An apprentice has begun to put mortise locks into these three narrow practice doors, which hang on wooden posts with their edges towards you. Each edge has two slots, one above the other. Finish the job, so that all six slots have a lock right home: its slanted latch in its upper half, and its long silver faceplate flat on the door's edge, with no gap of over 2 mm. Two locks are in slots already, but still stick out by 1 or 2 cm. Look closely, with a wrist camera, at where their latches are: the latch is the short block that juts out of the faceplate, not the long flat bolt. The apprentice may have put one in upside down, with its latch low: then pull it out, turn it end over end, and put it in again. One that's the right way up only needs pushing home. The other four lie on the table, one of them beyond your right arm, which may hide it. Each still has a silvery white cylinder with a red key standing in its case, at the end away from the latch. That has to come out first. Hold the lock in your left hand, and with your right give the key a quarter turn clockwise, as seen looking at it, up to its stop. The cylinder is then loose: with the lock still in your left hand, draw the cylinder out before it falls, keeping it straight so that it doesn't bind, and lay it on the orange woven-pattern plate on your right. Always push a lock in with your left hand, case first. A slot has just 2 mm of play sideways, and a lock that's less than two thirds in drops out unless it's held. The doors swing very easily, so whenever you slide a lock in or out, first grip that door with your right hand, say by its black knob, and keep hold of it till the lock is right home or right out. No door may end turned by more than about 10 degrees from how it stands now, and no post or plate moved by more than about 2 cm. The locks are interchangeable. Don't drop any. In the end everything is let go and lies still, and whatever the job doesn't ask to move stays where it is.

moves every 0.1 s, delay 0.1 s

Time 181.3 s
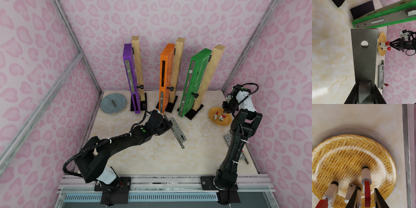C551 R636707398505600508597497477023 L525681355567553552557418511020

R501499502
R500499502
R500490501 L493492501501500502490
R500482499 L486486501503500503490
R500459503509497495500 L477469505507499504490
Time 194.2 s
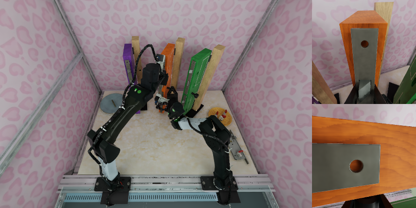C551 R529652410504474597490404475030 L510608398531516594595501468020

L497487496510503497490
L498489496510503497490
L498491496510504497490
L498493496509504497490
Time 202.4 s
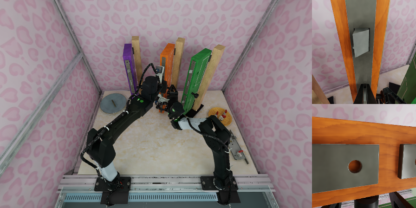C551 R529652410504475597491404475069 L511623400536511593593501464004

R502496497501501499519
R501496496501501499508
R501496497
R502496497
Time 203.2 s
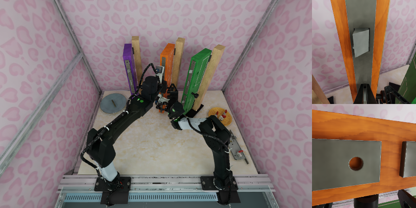C551 R530652410506474596489404475091 L511623400536511593593501464004

R503500460503502503500 L482509458497501503500
R498502456503499502500 L465503445497500504500
R495503456502497501500 L454497439497499504500
R479509453502491498500 L438493446500493503529
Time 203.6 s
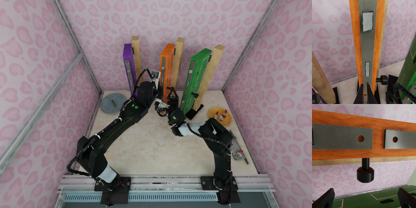C551 R529654399506473596489404474091 L504624389535514592593502464004

R462516448500486494500 L427494455502489502529
R439521456501479493500 L420500475503481501516
R424523468501475492500 L417504490504476501500
R417519492505471494500 L428503509505471500500
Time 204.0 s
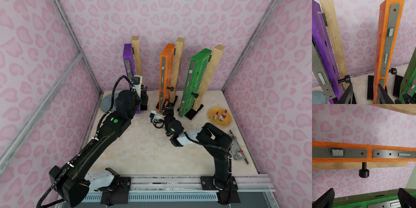C551 R517659384490474596489405473091 L482617374524507597597501475033

R410522512507468493500 L437499522507469498500
R419514531509465495500 L461501530506475499500
R430507540510462497500 L480506534503481500500
R458501542507472498500 L496504527501489500500
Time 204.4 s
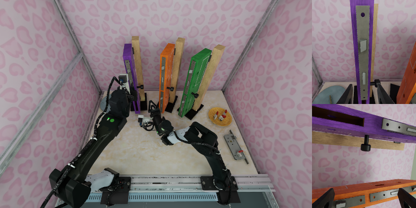C551 R491661387463466586495408462091 L465617381497503600600500503033

R475500536503482498500 L502496519502494500500
R481502519500489498500 L502488509504497499500
R483503509500492499500 L502487504504498499500
R485510504499494498500 L501492502503499499500
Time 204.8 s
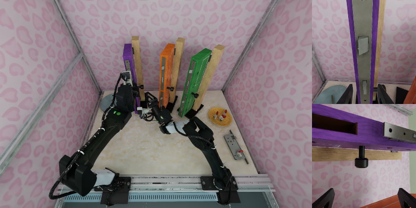C551 R486655399452459578503411454091 L465619388491504599600501509033

R489516503497496498500 L501496500
R491519503496497497500 L502498499
R493518503497497498500 L502498499
R493517503497497498500 L502498499
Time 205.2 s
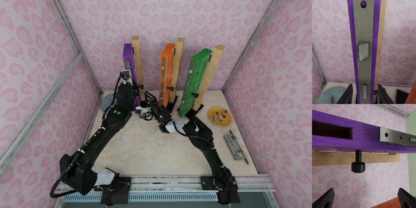C551 R485655399451458576504411454091 L465618388490503599600500510033

R493516503497497498500 L502498499
R494514502497498498500 L502498499
R497508501 L501499500
hold
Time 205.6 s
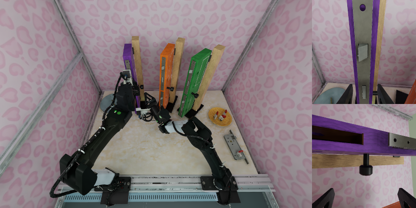C551 R483659399448461576503410456091 L466617388490502599600500510033

hold
hold
hold
R496500506499499499500
R492502512498499498500
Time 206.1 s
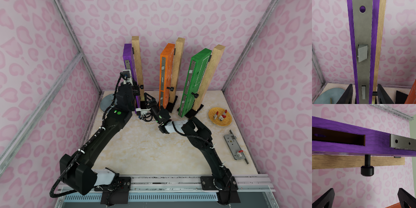C551 R483659399448462576503410457091 L466617388490501599600500510033

R490497517
R490496520498500499500
R492497521
R494499522
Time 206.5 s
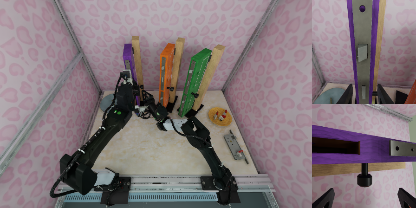C551 R479655403447461575505410456091 L466617388490502599600500510033

R495502521498501497500
R494503520498500497500
R495500519
R496497517499501499500
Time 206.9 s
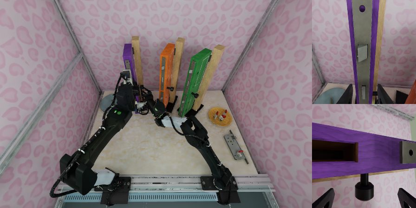C551 R476653409447461575504410456091 L466617388490502599600500510033

R498496513
R500495510500501501500
R501500507
R503503506
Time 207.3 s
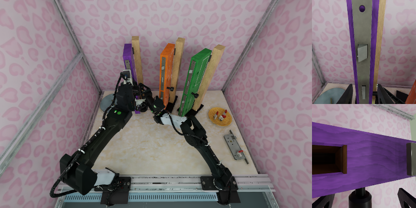C551 R475649412447459575505411455091 L466617388490502599600500510033

R503506505
R503506505
R503505504500501499460
R503505504500501499460
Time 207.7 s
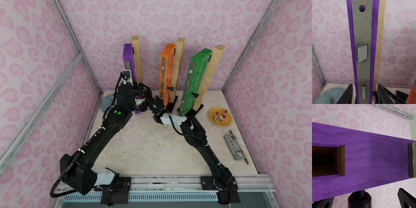C551 R475650412447459575506411456082 L466617388490502599600500510033

R503503503500501499460
R502501502500501500460
R501500500500501500460
R500498499501500500471
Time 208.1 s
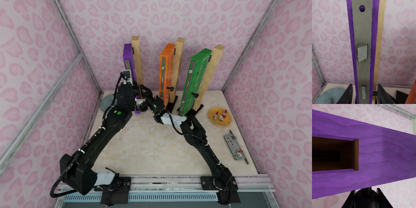C551 R475651413448461576504410456030 L466617388490502599600500510033

R500498499501500500471
R500498499501500500471
R500498499
R500498499
R500498499
R500498499
R500498499
R500498499
R500498499
R500498499
R500498499
R500498499
R500498499
R500498499
hold
R500498499
hold
hold
R500498499
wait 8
L499502502500500500474
L498503505501500501474
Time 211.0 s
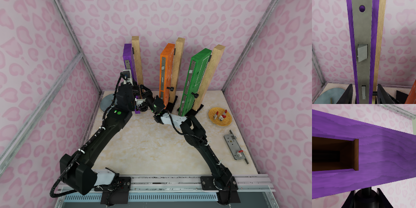C551 R475651413448461576504410456030 L466617388490502599600500510027

L498503506501500501486
L498503508
L498503508
L497502508
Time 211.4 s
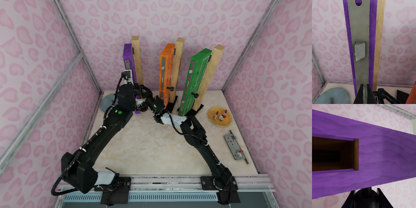C551 R475651413448461576504410456030 L466619390490502599599501510004

L498500505503501500500
L499498503503501499500
L499497505503501499500
L499500508
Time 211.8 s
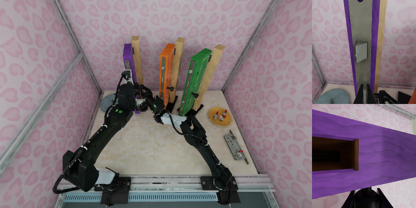C551 R475651413448461576504410456030 L465619391489501599599501511004

L499500508
L499498509
L498494509503502499500
L498491508503502499500
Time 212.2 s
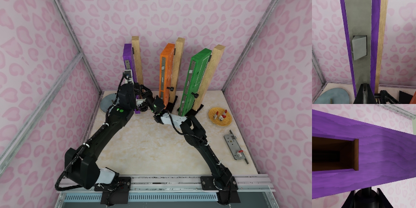C551 R475651413448461576504410456030 L465621393489503599599502511004

L498490509503502499500
L498491509503501499500
L498491508503501499500
L498494508
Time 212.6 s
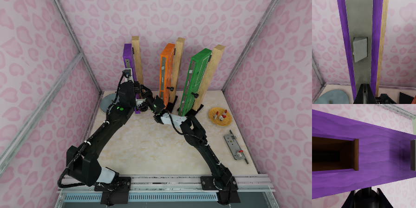C551 R475651413448461576504410456030 L465621395489502599599502511004

L497496509
L497496508
L497498508501501500500
L497499508
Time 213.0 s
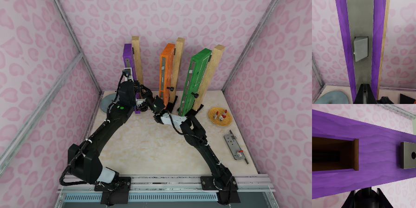C551 R475651413448461576504410456030 L465621397489502599599501511004

L497500508
L496502510500500500500
L495504512
L500500500
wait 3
R499509502497500499490
R499519505494501498490
R499518505494501498540
R499518505494501498540
R499518505494500499540
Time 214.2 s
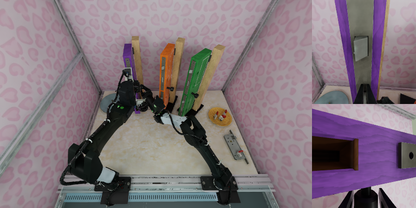C551 R476651413448460575504411455051 L465621397489502599599501511004

R498521506492500498525
R497523507492500498520
R497523507491500498509
R498522506492500498500
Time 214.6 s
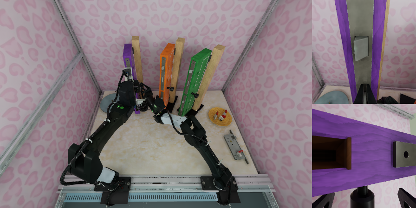C551 R476650413448459575505411455091 L465621397489502599599501511004

R498520505493500498500
R499516504495501498500
R505505496499502501500 L498500497500499500500
R512497488503503504500 L497500493500498500500
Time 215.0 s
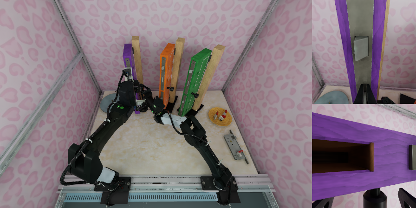C551 R475655414447465577503408460091 L465621397489502599599501511004

R518498476504502505500 L497500485
R524488466505502507500 L498501477
R524502463496503504500 L502499470500501501500
R523504462490503503500 L507495466501503502500
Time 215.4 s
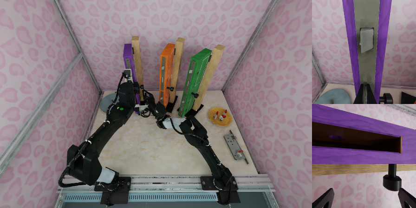C551 R480668409447471580499406466092 L464623395488503599599502512004

R533490455479507508500 L511495465501507506500
R545479451470511513500 L511500466500510510500
R560470450468515516500 L511505469500512515540
R568471453468517517500 L514507470500515517540
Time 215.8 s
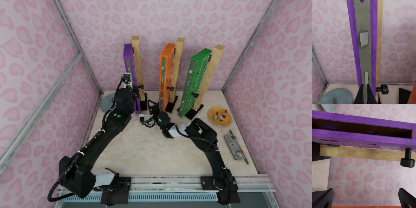C551 R491678394453497588495400494092 L465620386493500600600507507013

R575486457470518515500 L517510471500517519527
R576503459469517512500 L519511471501519520506
R576514460470515510500 L521514470502520521500
R577516462471514509500 L523516469503521522500
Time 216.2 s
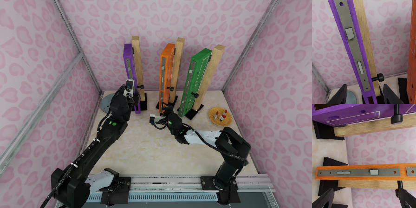C551 R514672379466519592510403523092 L468623378507500600597523493049

R580516465473515509500 L526518468505523523500
R583517466473516509500 L527518467507525523500
R580520464472516509500 L530520465510527524500
R579523462471516509500 L531521463512528525500
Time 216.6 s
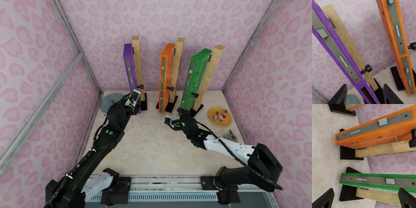C551 R540674370480540589524413544092 L474629369528502596586544474049

R576524460470517510500 L535523461515530526500
R575527458469518510500 L536525459517532526500
R573527456467520511500 L538528458520534526500
R570525455466522512500 L539531456523535526500
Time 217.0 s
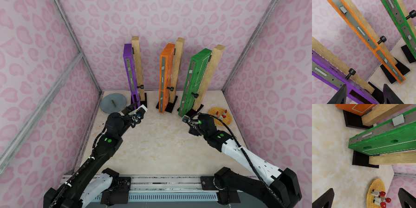C551 R567679361494561579544430556092 L483639359554503584562566458049

R567517457467524514500 L540532454526536525500
R564508460469526515500 L539532453529537524500
R563506463471527515500 L538530453530537521500
R562510466470528515500 L536531455531536518500
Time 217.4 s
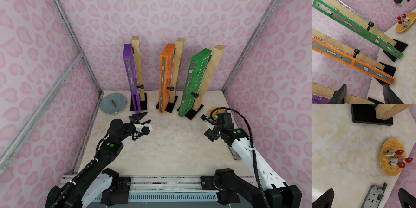C551 R594684352510582556570454555092 L493650349578505563528587459049

R563517466470528514500 L533532458529533515500
R563519466470527513500 L531530459529532512500
R562522468474525512500 L528526461528530509500
R561524472478522511500 L526525464526528507500
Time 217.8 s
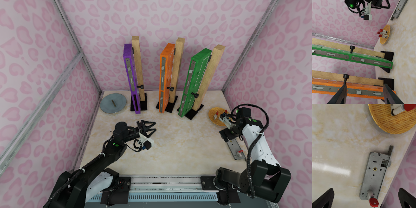C551 R619691343515596522592478532092 L502661340592507538502597477049

R545524478485516510500 L522524468522524505500
R530522483490510508500 L519523471518520504500
R510515488494503506500 L513520477511515503500
R501509491496500505500 L509517481506511503500
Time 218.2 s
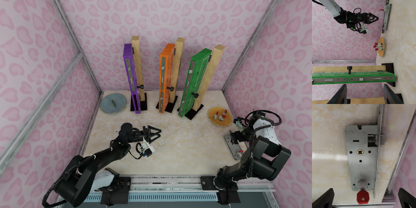C551 R635701336509600501599491513092 L509669334598508519493600497049

R497504494498498504500 L505512485502507502500
R495502494498497504500 L503509487500505501500
R494501494498497504500 L502508488498504501500
R494501494498497504500 L502509489497504501500
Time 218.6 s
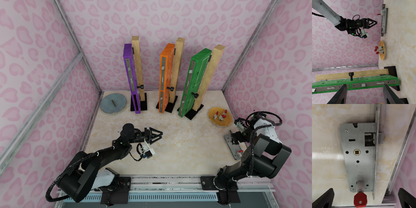C551 R637702336508600500599492512092 L510670333599508515492600505049

R494501494498497504500 L502509489496504501500
R494501494498498504500 L502510489495504502500
R494501495499498503500 L501508491496503502500
R494500496499499503500 L500505495497501501500
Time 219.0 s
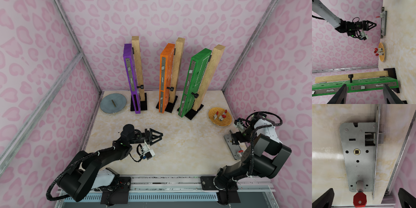C551 R637702336508600500599492513092 L511671331599508513492600504049

R495500497 L500504497497501501500
R496500497 L500502499
R498500498
hold
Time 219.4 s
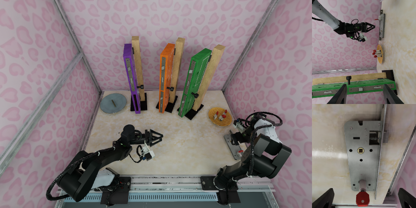C551 R635702335506600500599495514092 L511673330599509511491600502049

hold
L500497501
L500497501
L500497501
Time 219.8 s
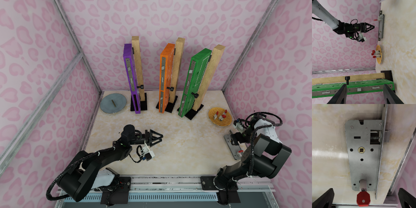C551 R635702335505600499599495514092 L511673330599510511490600501049

L500497501
L500497501
L500497501
L500497501
L500498501
L500498501
L500498501
L500498501
L500499501
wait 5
R506511507503499498500
R511522513506499496500
R508534509505500497500
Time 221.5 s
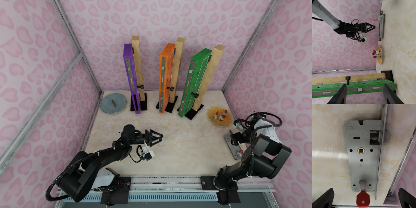C551 R635704335506600500599494514092 L511672330599509511491600501049

R505540505502500498500
R503538503
R503534504500499500500
R502524504500499500500
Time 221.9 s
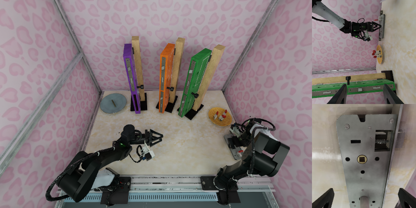C551 R635714334506600501599494514092 L511672330599509511491600502049

R501518502499499501500
R500512501
R500508501
R500507501
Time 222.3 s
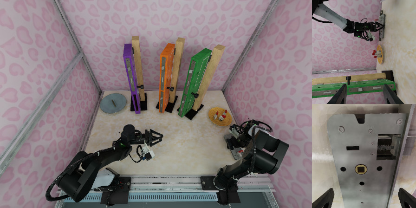C551 R635718334507600501599493514092 L511672330599509511491600502049

R500506500
R499506500
R499506500
R499505500
R500503501
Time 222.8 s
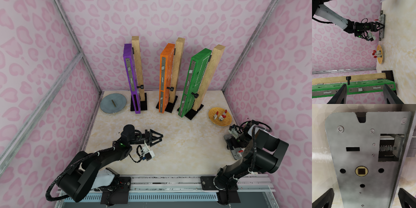C551 R635720334506600500599494514092 L511672330599509511491600502049

hold
hold
hold
hold
R500499501501500500460
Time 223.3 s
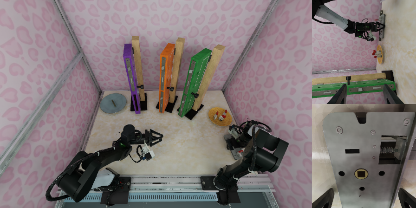C551 R635720334506600500599494514092 L511672330599509511491600502049

R500499501501500500460
R500499501501500500460
R500499500500500500460
R500499500500500500460
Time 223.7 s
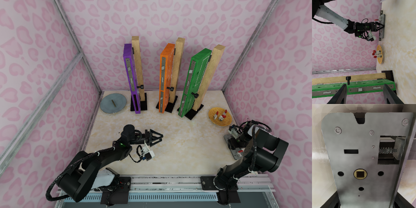C551 R635720334506600500599494515068 L511672330599509511491600502049

R500499500500500500460
R496493496498500502490 L502505494500504501500
R492486491496499504490 L504511488499508502500
R488470489496491504490 L508517482500513503500
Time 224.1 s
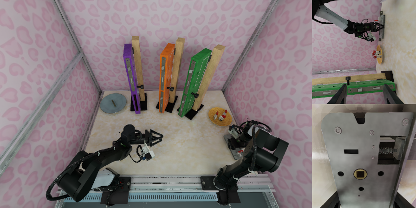C551 R635720334505600500599495515068 L511673330599509510490600501049

R486455489497483503490 L511519476501518503500
R471442492499464500490 L515522472502521502500
R459434498503449498490 L517524470503522501500
R441439500504438498490 L517524471503521500500
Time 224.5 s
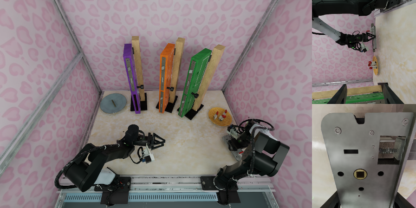C551 R629711331501600497594500534068 L515680324599513494487599501049

R431448497501435499490 L516521473505519499500
R426460492499435499490 L513515477506517498500
R425466490499437499490 L511513479506515497500
R427470489501437498490 L508511483506512497500
